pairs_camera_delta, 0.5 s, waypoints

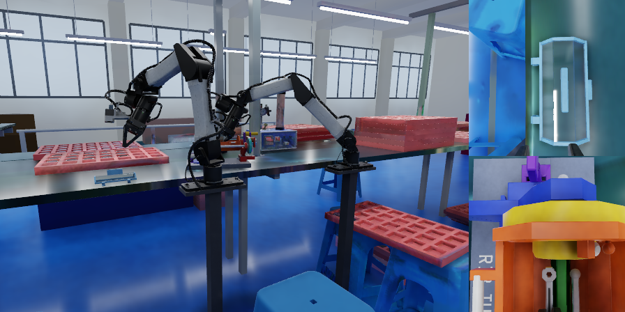R -71 -52 1333, -49 87 8, -16 -18 97, 4. L -395 -44 1069, -39 90 -20, -43 2 90, 25. Camera 288, 0 -98 -18

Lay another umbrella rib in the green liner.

R: position x=+1 y=-8 z=-1 rotation rx=+0.3 ry=-0.1 rz=+0.8 grip=-4 | L: position x=+0 y=+0 z=+0 rotation rx=+0.0 ry=+0.0 rz=+0.1 grip=-1
